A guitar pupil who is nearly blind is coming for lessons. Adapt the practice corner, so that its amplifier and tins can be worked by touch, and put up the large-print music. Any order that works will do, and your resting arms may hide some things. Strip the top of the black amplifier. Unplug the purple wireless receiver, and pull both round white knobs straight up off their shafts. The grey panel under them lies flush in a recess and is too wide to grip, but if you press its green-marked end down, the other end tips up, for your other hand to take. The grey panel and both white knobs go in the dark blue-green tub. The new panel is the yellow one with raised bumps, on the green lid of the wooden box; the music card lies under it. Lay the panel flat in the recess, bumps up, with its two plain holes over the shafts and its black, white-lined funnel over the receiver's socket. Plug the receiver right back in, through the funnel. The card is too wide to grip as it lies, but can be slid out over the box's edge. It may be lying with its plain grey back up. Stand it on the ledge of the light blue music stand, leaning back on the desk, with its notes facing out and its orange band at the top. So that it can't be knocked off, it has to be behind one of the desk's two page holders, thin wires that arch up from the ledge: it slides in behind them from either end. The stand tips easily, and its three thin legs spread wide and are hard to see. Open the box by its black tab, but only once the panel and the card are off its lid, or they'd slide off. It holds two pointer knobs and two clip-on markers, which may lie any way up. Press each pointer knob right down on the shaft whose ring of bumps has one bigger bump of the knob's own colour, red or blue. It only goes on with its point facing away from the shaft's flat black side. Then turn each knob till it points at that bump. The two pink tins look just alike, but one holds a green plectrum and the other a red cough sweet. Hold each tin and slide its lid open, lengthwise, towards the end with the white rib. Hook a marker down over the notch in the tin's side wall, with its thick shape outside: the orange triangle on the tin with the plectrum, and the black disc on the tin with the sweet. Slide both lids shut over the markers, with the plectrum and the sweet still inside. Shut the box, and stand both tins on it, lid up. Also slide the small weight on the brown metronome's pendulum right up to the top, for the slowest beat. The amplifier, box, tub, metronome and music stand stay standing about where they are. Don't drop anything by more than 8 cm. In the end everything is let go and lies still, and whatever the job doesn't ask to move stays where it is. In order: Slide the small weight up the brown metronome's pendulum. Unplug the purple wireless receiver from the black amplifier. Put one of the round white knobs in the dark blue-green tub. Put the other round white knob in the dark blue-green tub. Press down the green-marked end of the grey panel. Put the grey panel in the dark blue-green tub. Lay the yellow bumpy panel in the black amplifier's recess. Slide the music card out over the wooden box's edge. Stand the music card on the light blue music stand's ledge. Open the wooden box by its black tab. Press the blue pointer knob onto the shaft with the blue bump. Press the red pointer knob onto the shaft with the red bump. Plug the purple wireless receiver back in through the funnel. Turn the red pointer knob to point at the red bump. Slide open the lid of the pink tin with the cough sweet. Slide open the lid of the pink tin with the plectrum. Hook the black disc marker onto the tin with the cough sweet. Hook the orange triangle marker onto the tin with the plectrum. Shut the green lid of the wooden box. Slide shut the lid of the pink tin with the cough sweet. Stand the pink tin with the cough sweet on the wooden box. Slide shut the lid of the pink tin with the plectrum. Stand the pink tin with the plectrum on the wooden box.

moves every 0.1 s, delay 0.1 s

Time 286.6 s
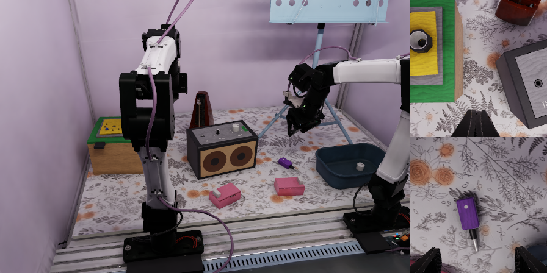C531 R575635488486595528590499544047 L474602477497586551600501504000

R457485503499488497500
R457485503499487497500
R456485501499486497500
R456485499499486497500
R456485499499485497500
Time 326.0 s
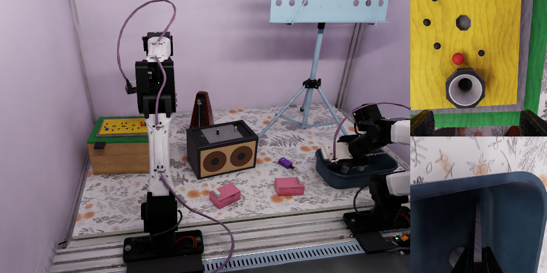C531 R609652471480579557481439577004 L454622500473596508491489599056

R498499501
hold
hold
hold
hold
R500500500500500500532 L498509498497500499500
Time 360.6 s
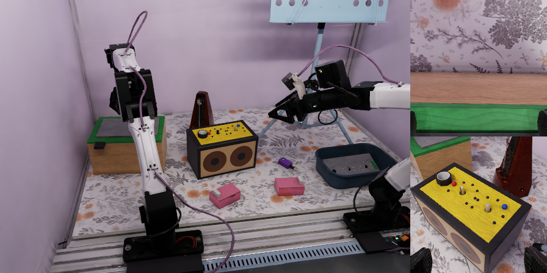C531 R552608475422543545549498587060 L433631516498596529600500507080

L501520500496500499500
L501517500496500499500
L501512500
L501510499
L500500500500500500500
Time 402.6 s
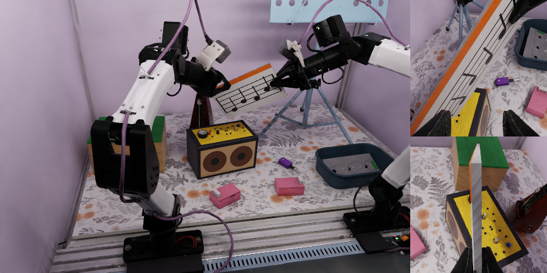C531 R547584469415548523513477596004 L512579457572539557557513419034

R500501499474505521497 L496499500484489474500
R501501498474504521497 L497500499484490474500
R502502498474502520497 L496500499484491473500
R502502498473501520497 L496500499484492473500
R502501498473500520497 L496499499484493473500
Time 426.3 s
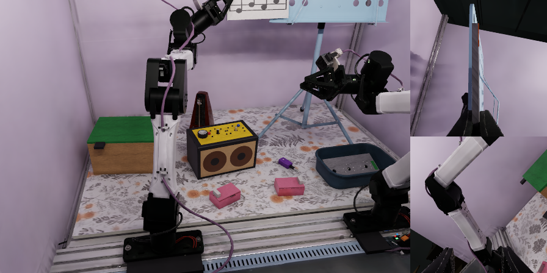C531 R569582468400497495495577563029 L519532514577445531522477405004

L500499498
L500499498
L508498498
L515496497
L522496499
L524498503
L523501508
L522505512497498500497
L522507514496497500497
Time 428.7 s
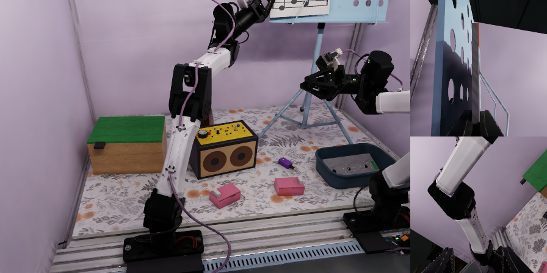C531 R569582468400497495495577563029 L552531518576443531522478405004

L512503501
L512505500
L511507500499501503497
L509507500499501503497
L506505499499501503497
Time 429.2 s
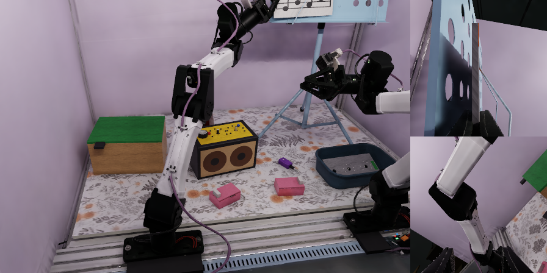C531 R569582468400497495495577563029 L555532519576444532523477405004

L504503499
L503502498
L503502498
L503502498
L503502498
L503502498
L502501498
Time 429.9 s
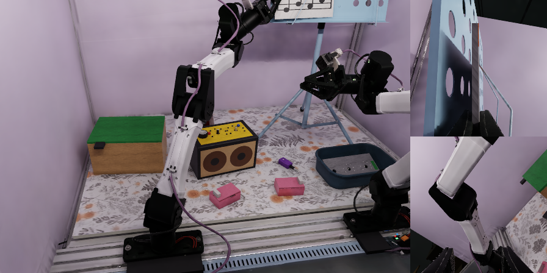C531 R569582468400497495495577563029 L556533519577445532523477405004

L501501498
hold
L499498498
L498497498
L498497498
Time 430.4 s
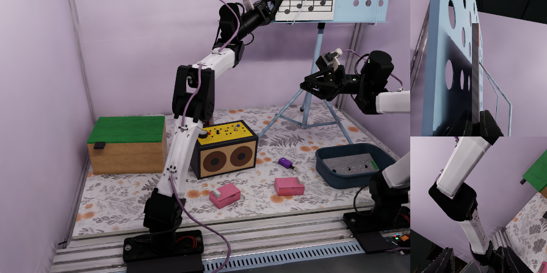C531 R569582468400497495495577563029 L557534519578447532522477405004

L498497498
L498497498
L498497498
L498497498
L498497498
L498497498
L499497498
L499497498
L499497498
L499497498
L499497498
L499498499501500500514
L499498499501500500511
L499498499501500499509
L500502502
L501504504
L501504504
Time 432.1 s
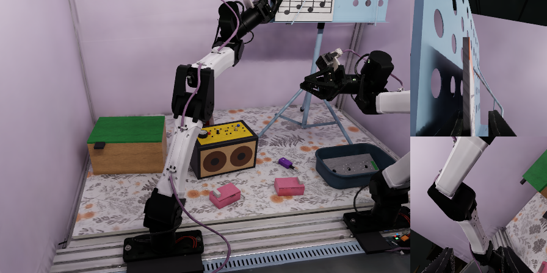C531 R569582468400497495495577563029 L557532518578446530522478405015

L494505503
L487506501
L481507500
L477504497
L474498493
L475498490
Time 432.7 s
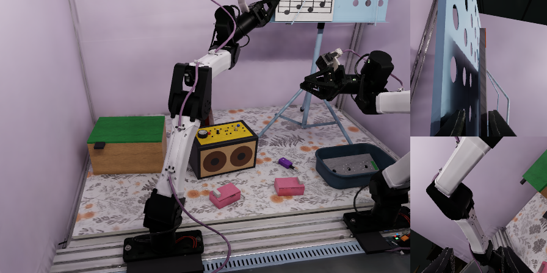C531 R569582468400497495495577563029 L552535518578446532523477406015

L474502484
L471506479
L467513477499499503540
L463515476499495504540
L470513479499494504525
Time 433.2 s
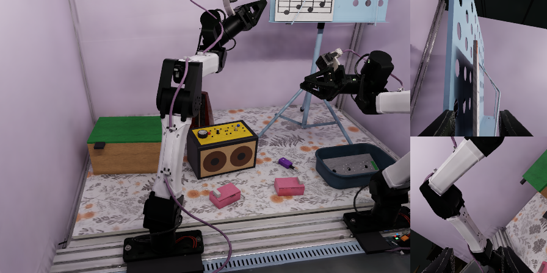C531 R569582468400497495495577563029 L541537513577447535525476406041

L471517483498490506500
L471523488498487508500
L473530494496486508500
L469532498494483509500
L468535500492481509500
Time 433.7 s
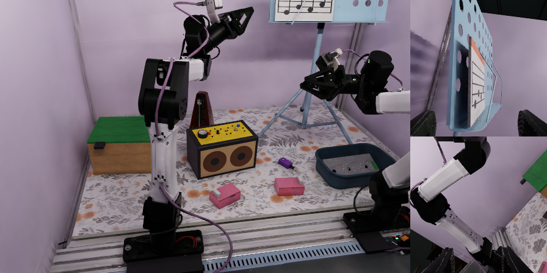C531 R569582468400497495495577563029 L529541503575451544538477410054

L470537502491482509500
L468538502490482510500
L466540503490482510500
L468542505489483510500
L467544503488482511500
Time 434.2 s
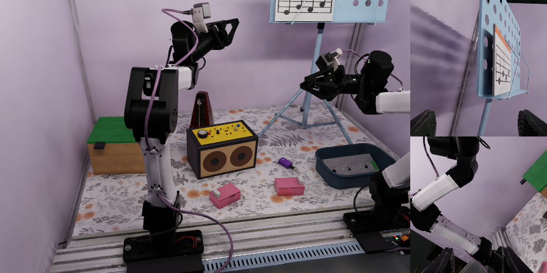C531 R569582468400497495495577563030 L516549498568461561557476421054

L467544502488482511500
L468545502487483511500
L466546501487484511500
L465548501486484511500
L466549501485485511500
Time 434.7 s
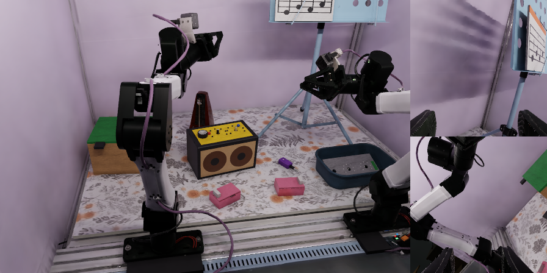C531 R569582468400497495495577563030 L504557494558472577574477436054

L465550500485485511500
L465549498484485511500
L465551498484486510500
L464552497483486510500
L464552496482487510500
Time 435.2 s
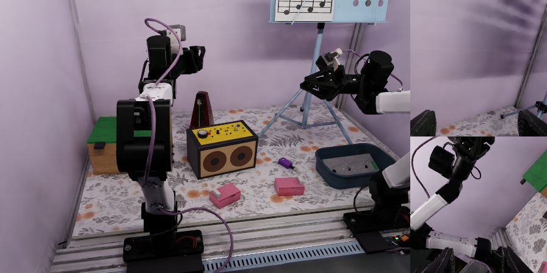C531 R569582468400497495495577563030 L491567490544487589587480454054

L464553496482488510500
L464553494481489510500
L464554493481489510500
L464555492480489509500
L476545495484493507500
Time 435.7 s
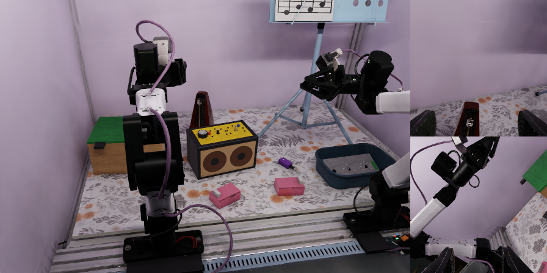C531 R569582468400497495495577563030 L476577485528504596595484473054

L475545495484494506500
L473546493483494506500
L466550490481493506500
L476543492484496505500
L478543491484497504500
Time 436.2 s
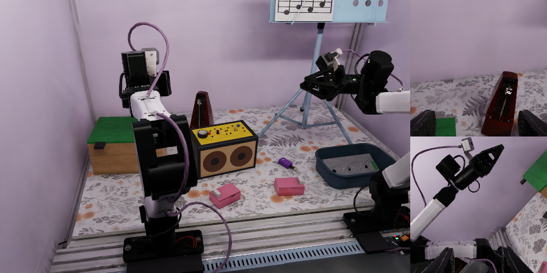C531 R569582468400497495495577563030 L463587482513519597599490489054

L478543490483498504500
L470547487482496504500
L478541490484498502500
L480541490483500501500
L479542490483501501500
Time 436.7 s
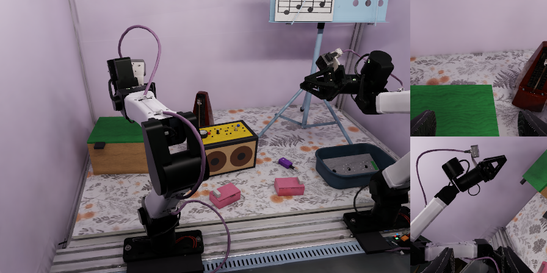C531 R569582468400497495495577563030 L452596477502533594600495500054

L472544488482499501500
L479534490486500501500
L481530491487502500500
L479528490487502500500
L472531489485501500500
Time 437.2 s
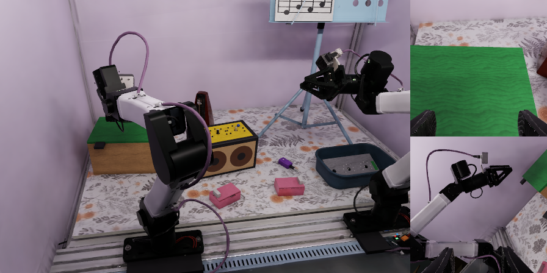C531 R569582468400497495495577563030 L441608472495549587600499507054

L479525492488502499500
L481524491488503499500
L479525490488503498500
L474527489487502498500
L479525491489502497500
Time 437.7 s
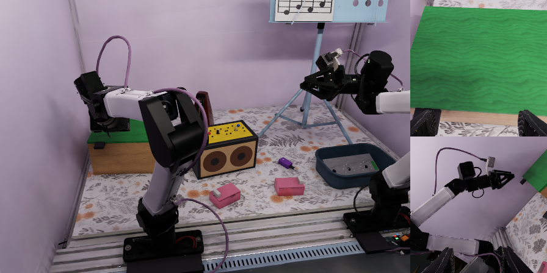C531 R569582468400497495495577563030 L430617468490561578599501512054

L484522492490503497500
L487518494492503497500
L486516494493503497500
L488516495493503496500
L491514495494502496500
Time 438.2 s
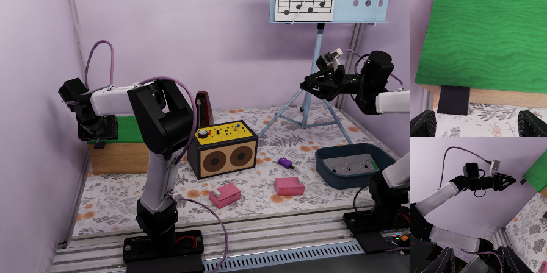C531 R569582468400497496495577563030 L422624464489569571599502513054

L493512497495502496500
L494510497495502497500
L494510497495502497500
L494511497495502497500
L494511497496501496500
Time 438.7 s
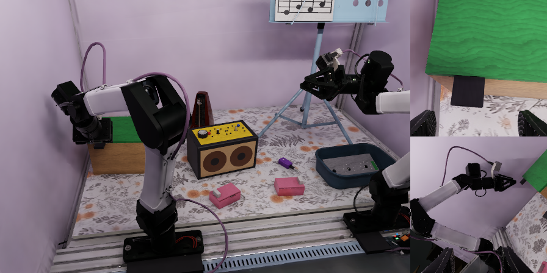C531 R569582468400497496495577563030 L418627463490573568599502512054

L496510498496501496500
L498508499497501496500
L500506500498502497500
L500505500498502496500
L501505500498502496500
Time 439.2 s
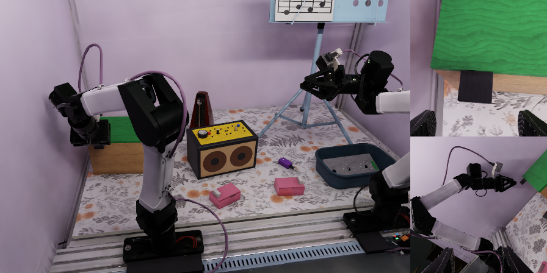C531 R569582468400497496495577563030 L417628462490574567599502513054

L501505500498501496500
L502505500499501497500
L503503500500501497500
L502501500
hold
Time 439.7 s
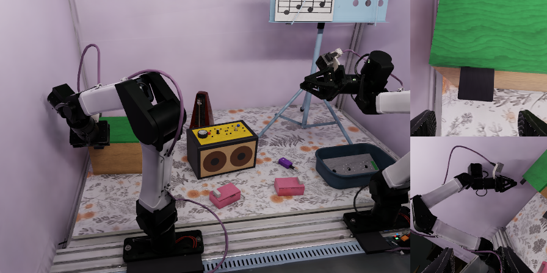C531 R569582468400497496495577563030 L417630462492576565599501512054

L502499502
L502498502
L501498502
L500498502
L500498501
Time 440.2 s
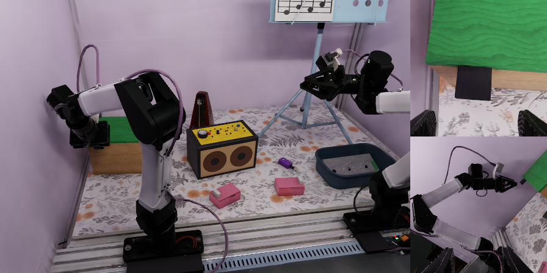C531 R569582468400497496495577563030 L417630462493575565599499512054

hold
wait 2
L499506505
L498512509
L498512509
L497514510
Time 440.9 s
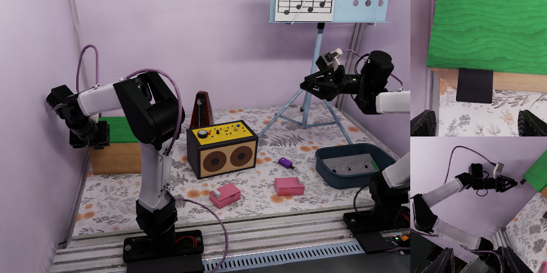C531 R569582468400497496495577563030 L416631463493575566599499511054

L498514510
L498516510499498501500
L499516507
L499516504498497500500
L498517502498496500500
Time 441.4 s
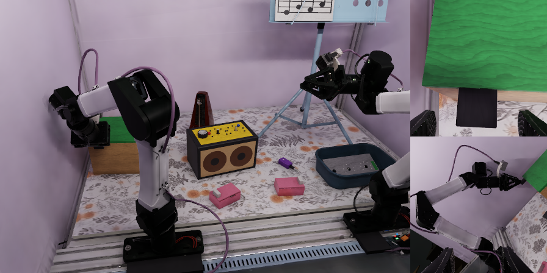C531 R569582468400497496495577563030 L416632467494574567600500509054

L498519502497496500500
L499520503497497500500
L499520503497497500500
L499517501497497500500
L499515499497497500500
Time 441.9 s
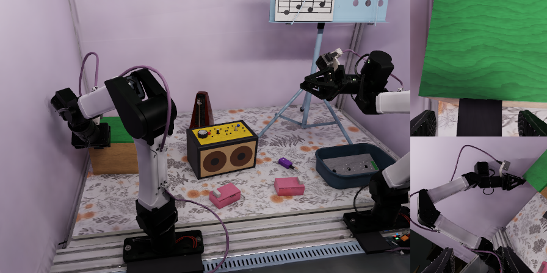C531 R569582468400497496495577563030 L415635469494574567600500510054

L500513498497497500500
L500512497497497500500
L501512497497497500500
L501512497497497500500
L501511498498497500500
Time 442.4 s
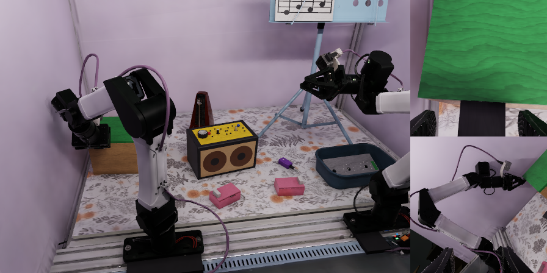C531 R569582468400497496495577563030 L415636469493574566599500511054

L500507498
L498502499
L498499500
hold
hold
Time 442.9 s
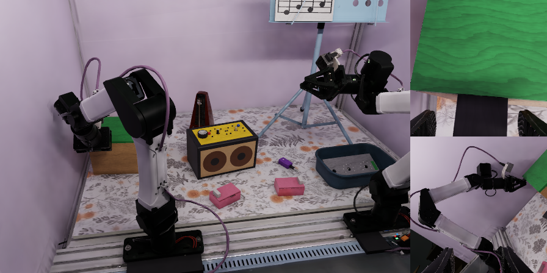C531 R569582468400497496495577563030 L415639469491576565599500513054

hold
hold
L500499500500501500473
L500499500500501500473
L500499500500501500482
L499499500500500501495
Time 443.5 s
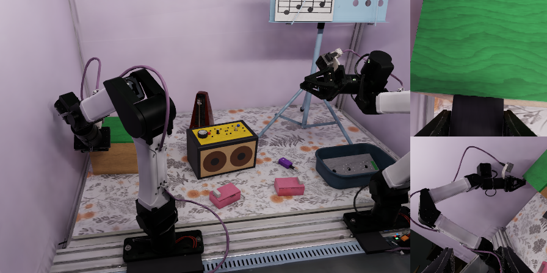C531 R569582468400497496495577563030 L416639469492576565599499512032

L499499500500500501495
L499499500500500500495
L499482502502501501505
L500464504505501501500
L500448509507502501500
L500434513510502501500
L500425521513502501500
L499419528516502501500
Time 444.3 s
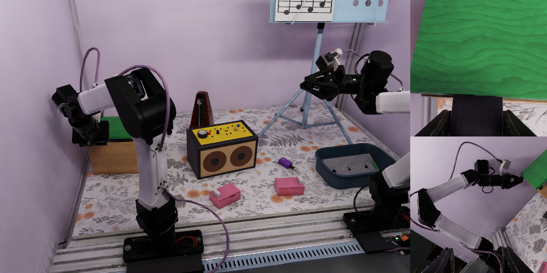C531 R569582468400497496495577563030 L416632469494577564599499510031

L499431526516501502500
L497432532517501502500
L497433537518501502500
L496428547519502501500
L497440541518501501500
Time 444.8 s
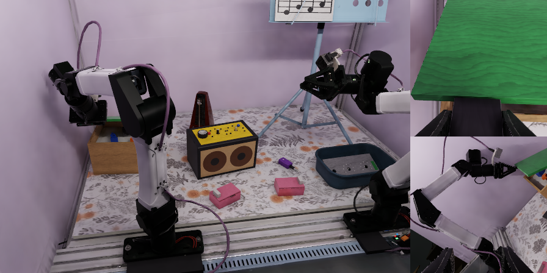C531 R569582468400497496495577563030 L415616475494573568600500508031

L496446543517501500500
L496454546516501499500
L496449556517502499500
L495453561517501500500
L495462559515501500500
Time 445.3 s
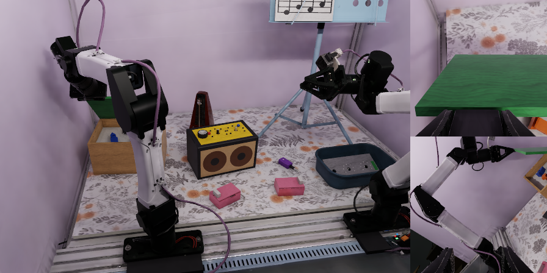C531 R569582468400497496495577563030 L415601489496565576600501505030

L495472547512500499500
L495478546511499500500
L495482547510499500500
L495484543509499500500
L495487543509499500500
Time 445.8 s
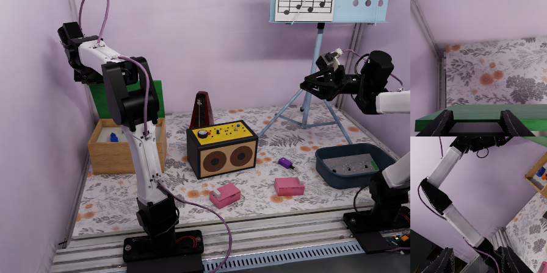C531 R569582468400497496495577563030 L414593505496557582600500504030

L495491538508499500500
L495492530507499500500
L495494528507499500500
L495495526506499500500
L495496525506499500500
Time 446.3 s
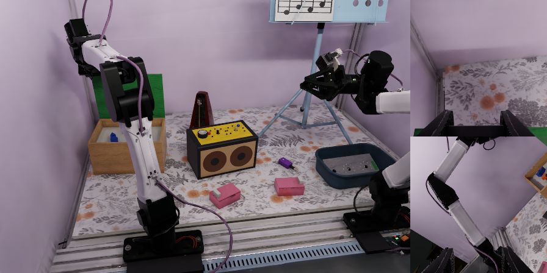C531 R569582468400497496495577563030 L413591516496552585600500504030

L495496521505499500500
L496497517505499500500
L496497515504499500500
L495497516504499500500
L495497517504499500500
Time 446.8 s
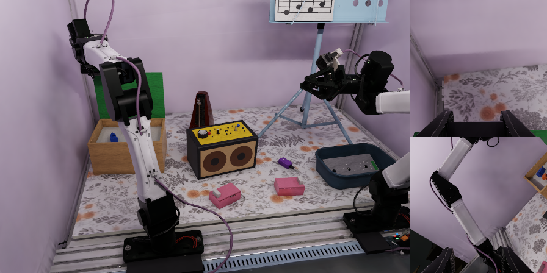C531 R569582468400497496495577563030 L413592521496550587600500504030

L495497517504499500500
L495497516504499500500
L496497513504499500500
L496497510504498500500
L496497508503498500500
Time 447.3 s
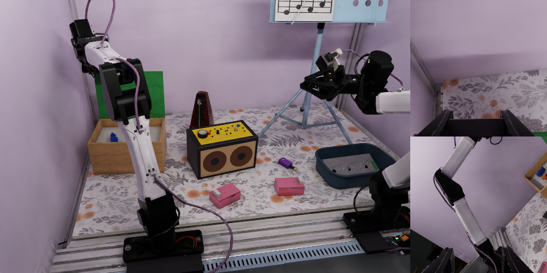C531 R569582468400497496495577563030 L413592525497548587600500504030

L496497507503498500500
L496496506503499500500
L496496506503499500500
L496496505503499500500
L497496505
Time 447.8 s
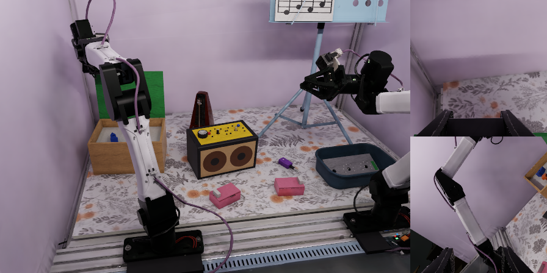C531 R569582468400497496495577563030 L413592526496548588600500504030

L498496503
L499496501
L499495500
L499495499
L499495499
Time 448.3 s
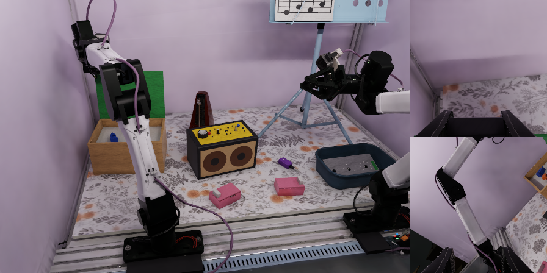C531 R569582468400497496495577563030 L413592527496547588600500504030

L499495499
L499495499
L500497499501500500524
L500499499501500500524
L501501499500500500517
L503505498
L505499497497501500500
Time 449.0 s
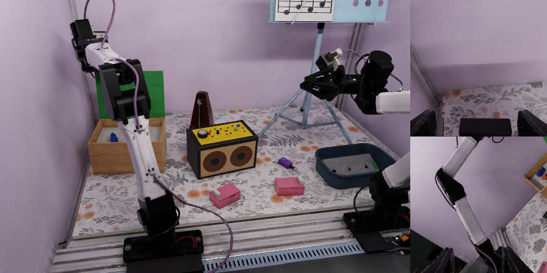C531 R569582468400497496495577563030 L411590528495544590600500506053

L505492497497502500500
L505485492497502500500
L506487487495502500500
L509498474491502498500
L511503465490502497500
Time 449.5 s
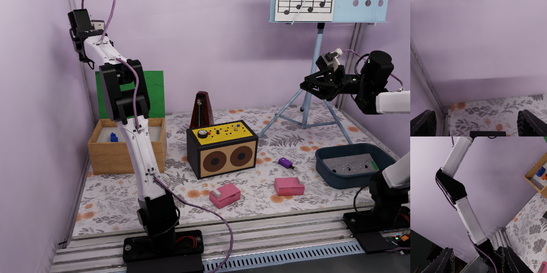C531 R569582468400497496495577563030 L411581528493539592600502507053

L517519459485502496500
L526525454482502497500
L531531455480503498500
L532540457478503498500
L530547458476503499500
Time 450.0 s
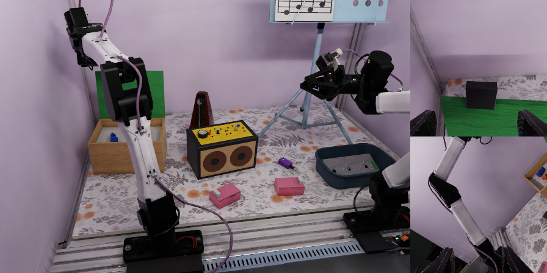C531 R569582468400497496495577563030 L413583517493549587600498509053

L529552458475502499500
L531551458475503500500
L533549456475504500500
L532545457476505501500
L532545455475505501500
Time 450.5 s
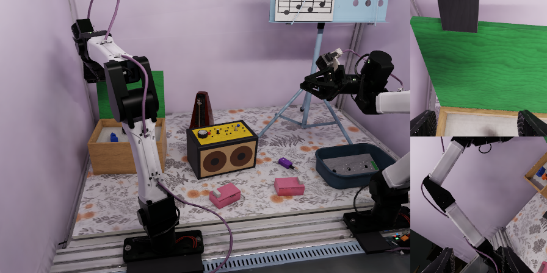C531 R569582468400497496495577563030 L419597507494566575599496511053

L531545455475505501500
L530544456475506500500
L526535462480506500500
L524531464481506501500
L523528465483506501500
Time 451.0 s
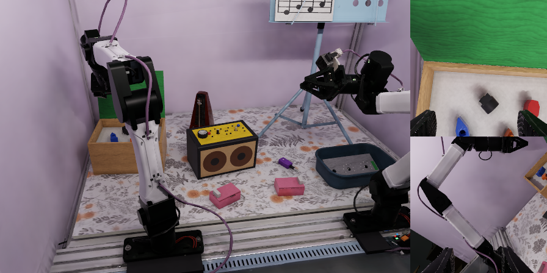C531 R569582468400497496495577563030 L425607498495579562599497511053

L524526466483506501500
L523524468484506500500
L521522470485506500500
L520521471486506500500
L520521471487507500500
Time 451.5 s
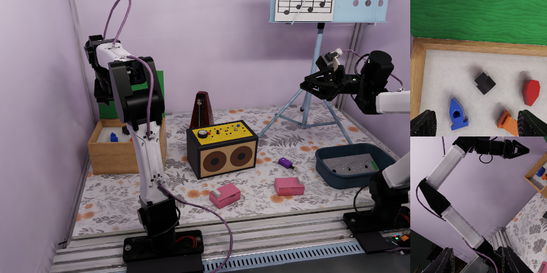C531 R569582468400497496495577563030 L428612494495584554599499511053

L520520471487507500500
L520518471487507500500
L520516473488507500500
L519515474489507500500
L518514476489506499500
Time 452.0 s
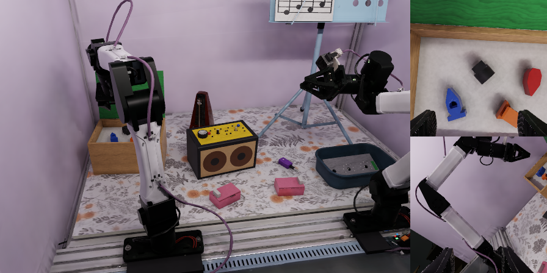C531 R569582468400497496495577563030 L429615492495586551599500510053

L517512477490506499500
L517512478490506499500
L516511478491506499500
L516511478491506500500
L515510480491505499500
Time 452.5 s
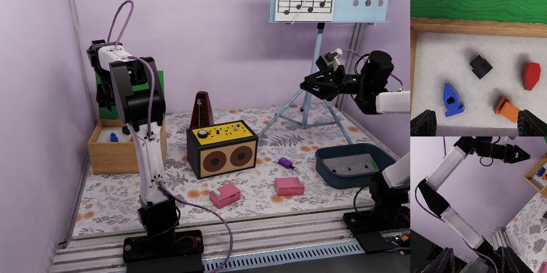C531 R569582468400497496495577563030 L430616491496587549600500509053

L511507485493504499500
L506505491496502499500
L502504494
L500502497
hold
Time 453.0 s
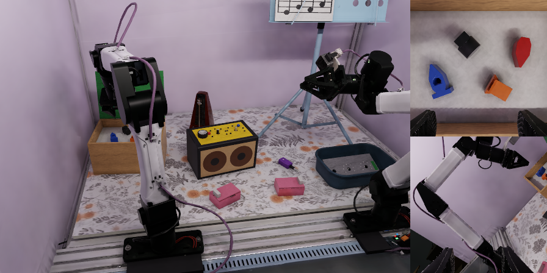C531 R569582468400497496495577563030 L434618486499590543600499505053

L498499501
L498499502
L499499502
L499499502
L499499502
L499499502
L500499502
L500499502
L499499502
L499499502
L499499502
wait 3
